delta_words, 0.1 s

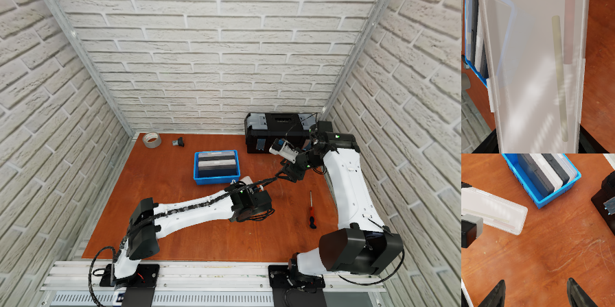R 194 540 359, -49 83 26, 47 0 88, 59. L -8 656 285, -22 81 54, 50 57 -66, 68. Camera 800, 1 78 63, 100 -1 0

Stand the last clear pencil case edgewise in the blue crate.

R left 27 up 1 away 2 ccw 2 open 1 L left 6 up 40 away 19 tipaway 14 cw 9 tipleft 2 close 41
